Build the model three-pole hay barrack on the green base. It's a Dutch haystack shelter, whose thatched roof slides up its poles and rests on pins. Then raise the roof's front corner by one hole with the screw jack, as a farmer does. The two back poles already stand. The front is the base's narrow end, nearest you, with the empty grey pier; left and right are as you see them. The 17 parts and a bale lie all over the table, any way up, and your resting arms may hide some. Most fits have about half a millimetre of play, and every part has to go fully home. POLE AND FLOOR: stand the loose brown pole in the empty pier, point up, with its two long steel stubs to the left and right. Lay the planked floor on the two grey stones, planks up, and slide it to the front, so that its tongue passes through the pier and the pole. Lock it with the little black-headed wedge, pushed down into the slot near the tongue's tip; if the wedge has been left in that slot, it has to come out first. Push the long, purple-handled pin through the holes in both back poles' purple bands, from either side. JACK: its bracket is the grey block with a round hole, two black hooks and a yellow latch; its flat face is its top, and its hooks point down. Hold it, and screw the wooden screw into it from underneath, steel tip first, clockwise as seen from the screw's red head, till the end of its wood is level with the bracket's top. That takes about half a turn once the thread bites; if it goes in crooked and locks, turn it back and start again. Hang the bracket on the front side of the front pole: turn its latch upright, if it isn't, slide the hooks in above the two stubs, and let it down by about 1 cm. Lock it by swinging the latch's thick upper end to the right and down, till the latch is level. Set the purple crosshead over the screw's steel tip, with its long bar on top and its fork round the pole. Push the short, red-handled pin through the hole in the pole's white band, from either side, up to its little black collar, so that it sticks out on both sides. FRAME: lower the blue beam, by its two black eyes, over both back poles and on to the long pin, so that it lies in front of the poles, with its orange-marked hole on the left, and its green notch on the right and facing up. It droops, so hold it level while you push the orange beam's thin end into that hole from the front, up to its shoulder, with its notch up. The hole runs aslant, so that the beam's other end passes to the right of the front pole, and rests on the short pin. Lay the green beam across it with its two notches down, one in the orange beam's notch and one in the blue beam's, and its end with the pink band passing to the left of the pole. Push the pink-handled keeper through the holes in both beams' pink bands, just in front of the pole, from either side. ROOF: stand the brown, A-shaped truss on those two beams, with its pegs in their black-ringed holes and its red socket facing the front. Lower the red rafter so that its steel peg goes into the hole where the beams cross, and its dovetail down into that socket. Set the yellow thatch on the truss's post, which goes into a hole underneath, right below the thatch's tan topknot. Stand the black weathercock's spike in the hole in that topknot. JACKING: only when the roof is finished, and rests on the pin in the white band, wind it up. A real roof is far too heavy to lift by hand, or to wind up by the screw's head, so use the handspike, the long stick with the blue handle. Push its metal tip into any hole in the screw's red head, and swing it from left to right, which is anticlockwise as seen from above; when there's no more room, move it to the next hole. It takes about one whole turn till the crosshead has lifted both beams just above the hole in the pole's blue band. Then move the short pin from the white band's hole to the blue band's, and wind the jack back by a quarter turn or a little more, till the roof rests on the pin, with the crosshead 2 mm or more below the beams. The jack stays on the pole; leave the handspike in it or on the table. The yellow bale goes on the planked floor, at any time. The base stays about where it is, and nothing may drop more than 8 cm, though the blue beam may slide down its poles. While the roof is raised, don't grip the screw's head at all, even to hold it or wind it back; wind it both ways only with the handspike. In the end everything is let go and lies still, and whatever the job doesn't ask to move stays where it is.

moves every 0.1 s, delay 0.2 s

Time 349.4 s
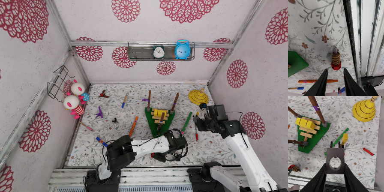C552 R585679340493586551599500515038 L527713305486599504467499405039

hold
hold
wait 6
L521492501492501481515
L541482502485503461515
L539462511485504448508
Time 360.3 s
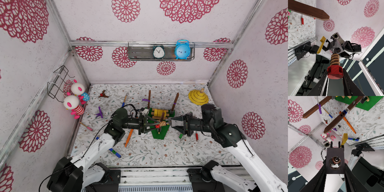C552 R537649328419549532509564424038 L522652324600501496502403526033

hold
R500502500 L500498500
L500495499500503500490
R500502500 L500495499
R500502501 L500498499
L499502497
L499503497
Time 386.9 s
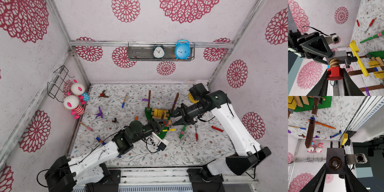C552 R538650330428568486517498401038 L534650328590508544487599509033

L499502498
L499502498
L499502499
L499501499
L499501499
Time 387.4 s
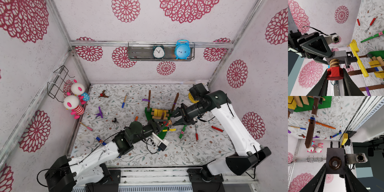C552 R538650330428568486517498401038 L534650328589506545488599511033

L499501499
L499502499
L500502499
L500503500
L500503500
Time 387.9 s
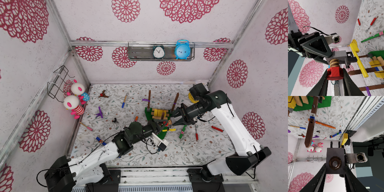C552 R537650330427567486517498401038 L533650328589506545488599511033

L500508499485501500490
L499513497472501499490
L499510498470500499490
L500507498473501499490
L501505498479501499490
L501504499483501500490
L501501500489501500490
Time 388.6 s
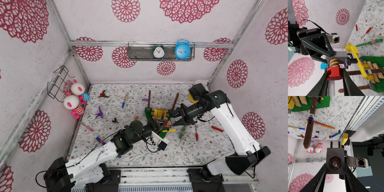C552 R537650329428567485517496402038 L533651328589512544492599488033

L501499500492501500490
L501499500495502500490
L501499501496502501490
L501499500497502501490
hold
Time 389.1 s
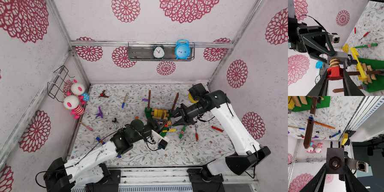C552 R537650329428567485517496402038 L533651328589515543494597478033

hold
hold
hold
L502499500
L502499500
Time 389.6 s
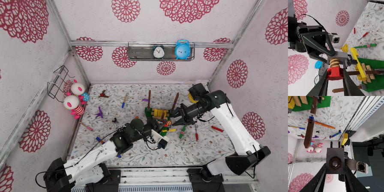C552 R537650330427567485517497402038 L533651328589517543494597476033

L502499500
L502499500
L502499499
hold
hold
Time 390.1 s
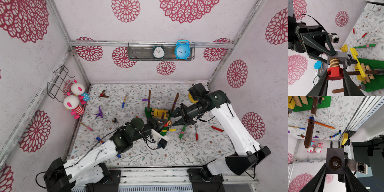C552 R537650330428568485517497402038 L533651328589518542493597475033

hold
L501487501523500500490
L502474501544500501490
L502482499549501503490
L501492497545501504490
R499502499 L501495497535500503490
R499502499 L500497498527500502490
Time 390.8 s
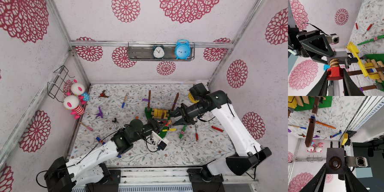C552 R537650330427568487517499401038 L533650328590510543488599503033

R499502500 L500500498518499502490
L499503499512499501490
L499503499508499501490
L499503499505499501490
L499503499504499500490
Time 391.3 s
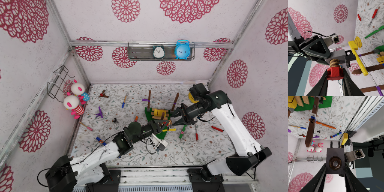C552 R538650330428568487517499401038 L534650328590502543484595528033

L499503499503499500490
L499503499503499500490
L499503499
L499503499
L500502499
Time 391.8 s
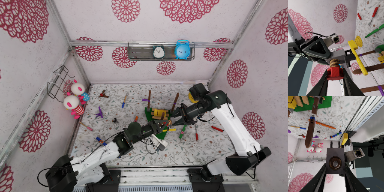C552 R537650330428568486517498401038 L534650328590501543484594530033

hold
hold
hold
hold
L499511499481499499490
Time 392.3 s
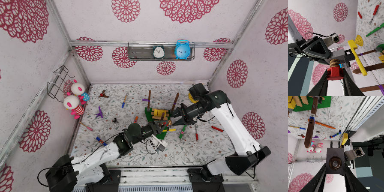C552 R537650330428567486517497402038 L533650328590500544484593532033

L499520497464499498490
L499515497460499497490
L499508498462499498490
L499506498470499499490
L498505499476499499490
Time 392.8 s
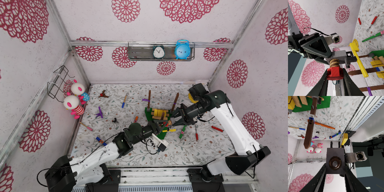C552 R538651330428568485517496402038 L533651328589505545489599510033

L498501499483500499490
L498499500488500499490
L498498500492500500490
L498498500494500501490
L498498500495500501490
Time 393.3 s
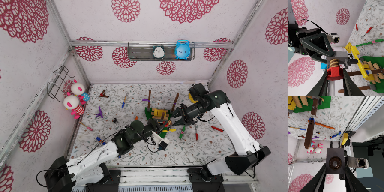C552 R538651330428568485517497402038 L533651328589511544492599490033

L498498499496500501490
L498498499496500500490
L498498499497501501490
L498498499
L499499499
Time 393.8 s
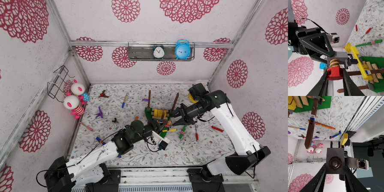C552 R538651330428568486517497401038 L533651328589513545492599487033

hold
R501500498
R501500498
R502500499
R502500499
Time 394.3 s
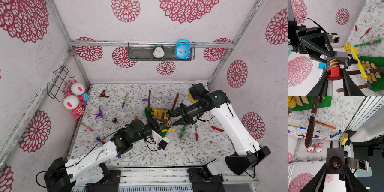C552 R537650330427567486517498402038 L533650328589514544492599485033

hold
L500501500
L500501500500500500516
L500501500500500500516
L500501501500499500515
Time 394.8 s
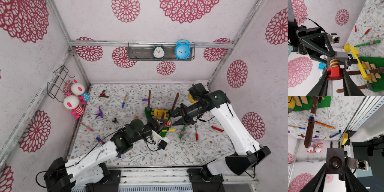C552 R537650330427567485517497402038 L533650328589514543492599485033

R501501498 L499497504502497499500
R502501497 L498495506502496498500
R502501497 L498495506502496498500
R502501497 L488499498501497500500
R501501498 L478503490499499502500
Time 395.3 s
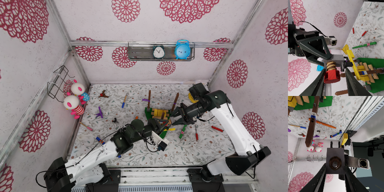C552 R537650330427567486517499402038 L533652327590516541489598484048

R501501498 L472501486500500501500
L471499487
L478500493500499501500
L484502498500498501500
L491507500
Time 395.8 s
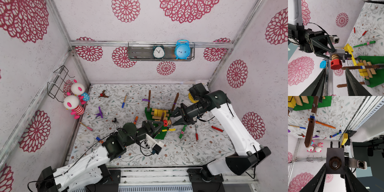C552 R537650330427567486517498402038 L526648322590513542493599486048

L495509502499499503500
L496509503499499503500
L497508503
L497507502
L497506502
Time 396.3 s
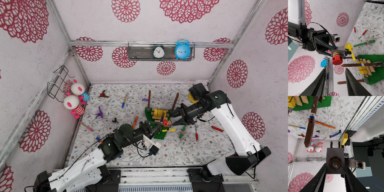C552 R537650330427567486517498402038 L523647321590512543493599486048

L498506502
L499503501
hold
hold
hold
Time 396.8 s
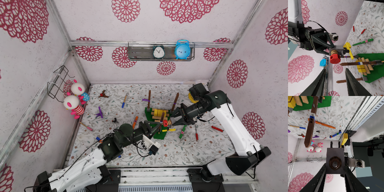C552 R537650330427567486517498402038 L522649322589514544491599486048

hold
R503522508511495487490 L488518512482491500500
R505545516522490473490 L476535524464481501500
R501560512527482465490 L464540533455473500500
R497565508529478463490 L459537535454469498500
R497561508529475464490 L455527533457466495500
R497558510530475464490 L454522530459465493500
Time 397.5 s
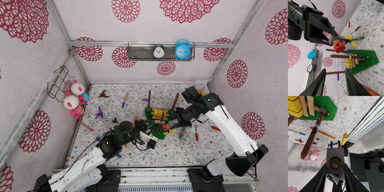C552 R537662329446584490530508405038 L515658329580530552494590457048

R497549514533474466490 L452523525461464492500
R495543516535474467490 L450523521462463491500
R493535521537474470490 L449522515464461490500
R491529525539475471490 L448520510465460490500
R491526527541476472490 L448518504467459489500
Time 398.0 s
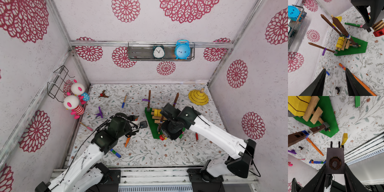C552 R533682324484598509568517429038 L495668341556553564528560425048

R491523527542476472490 L447518501468458489500
R489518523542476474490 L447517495470457489500
R486513520541476476490 L447516491471456489500
R488512515534478480490 L450511488475457490500
R490513511527481482490 L452508487478458491500
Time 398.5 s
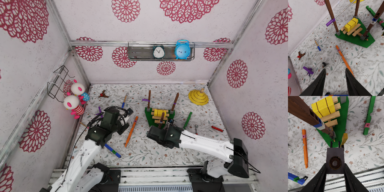C552 R529694325504588548593514467038 L474675343531572562572525435048

R496508518519489488490 L459504488482463492500
R500504524514495492490 L464501489486468494500
R504500525510500495490 L474500491489476495500
R507499524508503495490 L482499493492482497500
R506499517507502495490 L488497497495488498500
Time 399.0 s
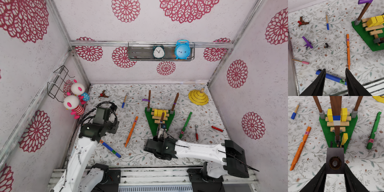C552 R527700326503575566599505489038 L456678339513583554596503472048

R505500512506501495490 L491496500497492499500
R503501509506501496490 L493494502499494500500
R503501509505501496490 L496495502500496501500
R503501509505501496490 L498495502
R503501509505501496490 L498495502
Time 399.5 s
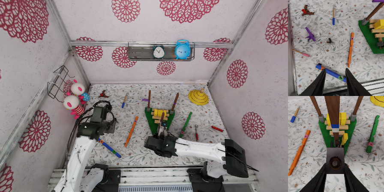C552 R528699329505573568599505488038 L453678337509586550599499484048

R503501507504501497490 L498495502
R503501505503501498490 L498496502
R502500503 L499498502
hold
hold
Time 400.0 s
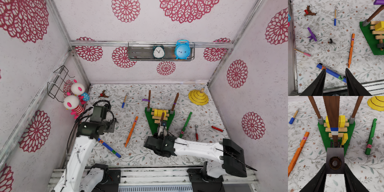C552 R529700331507571571599502488038 L452677338507586551599500487048

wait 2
R499500499
R499499499
R499499502500501500490
R499498505500502501490
R501497508500502499490
R502495510501501497490
